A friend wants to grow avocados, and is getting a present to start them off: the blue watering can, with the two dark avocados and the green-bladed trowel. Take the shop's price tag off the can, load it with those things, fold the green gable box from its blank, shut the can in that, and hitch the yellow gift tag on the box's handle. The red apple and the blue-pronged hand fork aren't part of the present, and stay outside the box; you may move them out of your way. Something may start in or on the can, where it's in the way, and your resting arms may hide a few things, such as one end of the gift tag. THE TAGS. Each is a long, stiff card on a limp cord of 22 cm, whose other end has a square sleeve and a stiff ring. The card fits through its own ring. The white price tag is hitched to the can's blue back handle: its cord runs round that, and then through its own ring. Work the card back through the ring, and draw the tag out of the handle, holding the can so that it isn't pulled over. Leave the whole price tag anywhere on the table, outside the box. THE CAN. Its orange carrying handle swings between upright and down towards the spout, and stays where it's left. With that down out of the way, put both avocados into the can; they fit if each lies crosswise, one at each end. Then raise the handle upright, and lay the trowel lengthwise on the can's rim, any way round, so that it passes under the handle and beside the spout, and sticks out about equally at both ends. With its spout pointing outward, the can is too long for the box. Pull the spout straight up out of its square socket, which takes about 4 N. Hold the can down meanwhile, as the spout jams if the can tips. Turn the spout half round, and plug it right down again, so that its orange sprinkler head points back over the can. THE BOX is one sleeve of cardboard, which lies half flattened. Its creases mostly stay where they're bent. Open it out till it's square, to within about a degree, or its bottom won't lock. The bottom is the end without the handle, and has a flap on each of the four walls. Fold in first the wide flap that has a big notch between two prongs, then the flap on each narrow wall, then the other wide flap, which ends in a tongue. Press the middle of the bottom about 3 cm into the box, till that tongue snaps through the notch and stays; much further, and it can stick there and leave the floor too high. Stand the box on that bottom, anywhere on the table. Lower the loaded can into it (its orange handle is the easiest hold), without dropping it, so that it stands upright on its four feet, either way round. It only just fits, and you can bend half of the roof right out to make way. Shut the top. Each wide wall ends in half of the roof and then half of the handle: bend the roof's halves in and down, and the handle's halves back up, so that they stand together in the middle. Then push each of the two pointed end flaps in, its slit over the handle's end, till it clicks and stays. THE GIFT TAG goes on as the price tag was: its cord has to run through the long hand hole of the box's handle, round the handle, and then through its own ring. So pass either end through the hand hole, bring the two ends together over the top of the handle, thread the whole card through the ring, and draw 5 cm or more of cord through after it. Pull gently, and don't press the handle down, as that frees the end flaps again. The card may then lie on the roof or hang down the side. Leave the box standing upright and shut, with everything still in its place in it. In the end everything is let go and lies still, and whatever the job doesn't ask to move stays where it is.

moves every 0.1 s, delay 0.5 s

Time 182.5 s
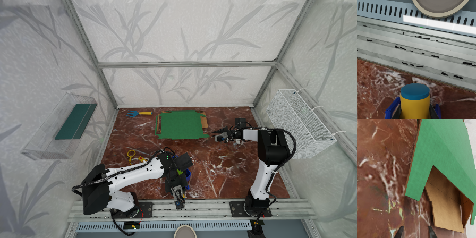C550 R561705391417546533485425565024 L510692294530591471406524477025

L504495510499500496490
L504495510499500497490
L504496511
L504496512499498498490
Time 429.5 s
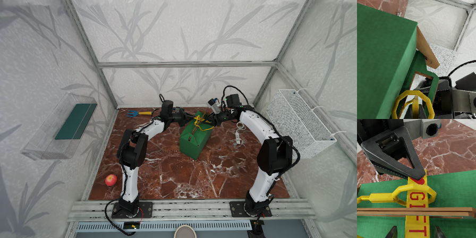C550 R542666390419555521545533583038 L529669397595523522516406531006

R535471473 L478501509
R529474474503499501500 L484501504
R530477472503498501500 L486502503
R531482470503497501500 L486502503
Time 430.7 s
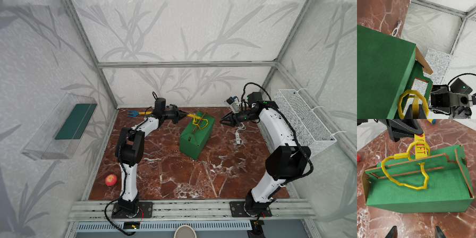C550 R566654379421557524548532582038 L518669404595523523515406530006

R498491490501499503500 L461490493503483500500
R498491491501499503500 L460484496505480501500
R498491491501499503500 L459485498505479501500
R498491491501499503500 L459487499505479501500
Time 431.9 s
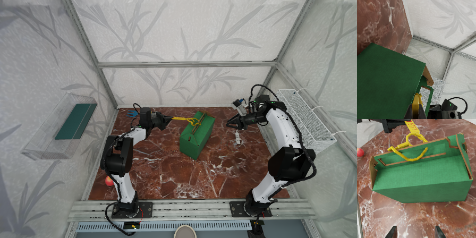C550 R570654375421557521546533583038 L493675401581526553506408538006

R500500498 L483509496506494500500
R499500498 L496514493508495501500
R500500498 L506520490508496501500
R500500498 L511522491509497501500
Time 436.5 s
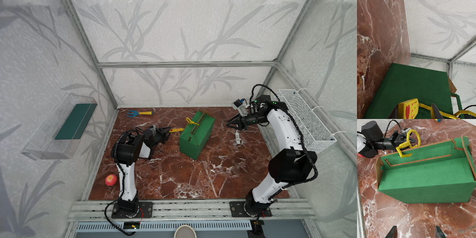C550 R569652373420556521545533583038 L490697395569513571500402518031

L480499478
L477490478503501501500
L479470481506502500500
L483453482508503500500
L488445484508503500500
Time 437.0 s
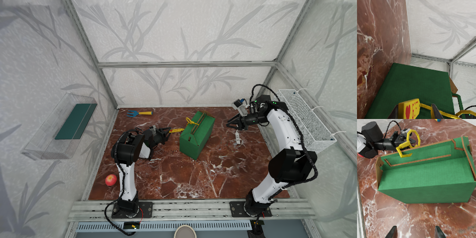C550 R569652373420556521545533583038 L490699393569514571500402520031

L490450484504503501500
L490458484500503501500
L490464483497503501500
L493481486496502501500
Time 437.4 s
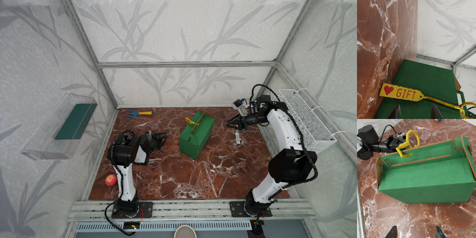C550 R569652373420556521545533583038 L483700387568517572500403523031

L497494490496502501500
L499504494495502502500
L499505495496502501500
L499501496
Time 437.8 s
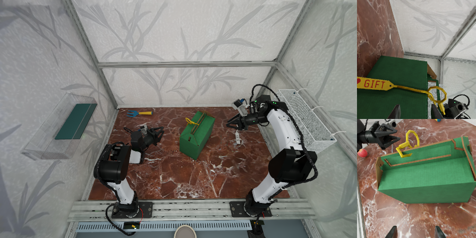C550 R569652373420556521545533583038 L479681384568510572499401514031

L499497497
L499496497
L499496497
L499496497
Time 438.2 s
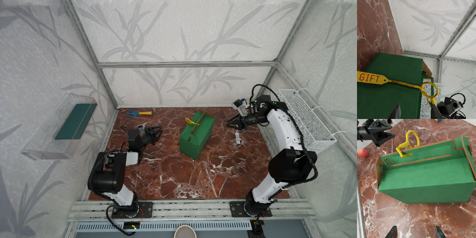C550 R569652373420556521545533583038 L478678381568512572500401517031

L499496497
L499496497
L499495497
L499495498
L499496499
L500498499
L500498500
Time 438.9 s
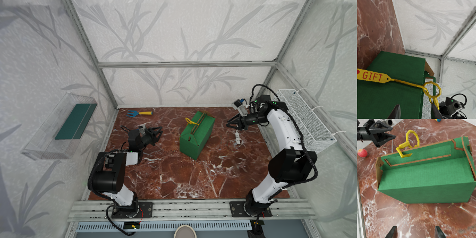C550 R569652373420556521545533583038 L478679381569514571500402519031

L500498499
L500498500
L500498500
L500498500
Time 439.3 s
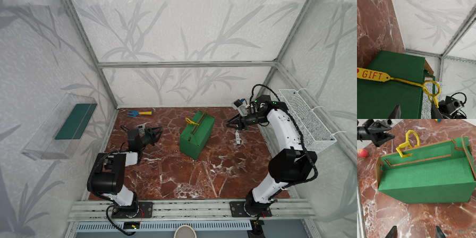C550 R569652373420556521545533583038 L478678381569513571500402518031

L500498499
L500498500
L500498500
L500498500
L500498500
L500498500
L500498500
L500498500
L500498500
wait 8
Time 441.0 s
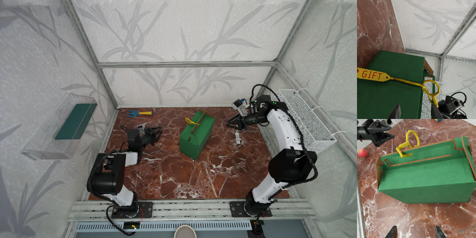C550 R569652373420556521545533583038 L478678381570513571501402518031

hold
hold
hold
hold
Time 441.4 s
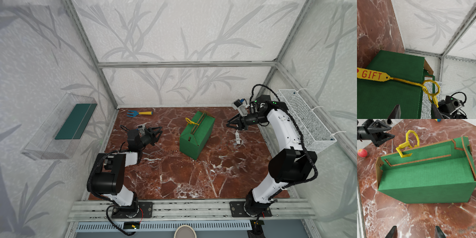C550 R569652373420556521545533583038 L478678381570513571501402518031

hold
hold
hold
hold
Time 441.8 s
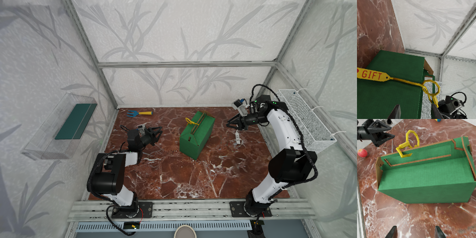C550 R569652373420556521545533583039 L478678381570513571501402518031

done
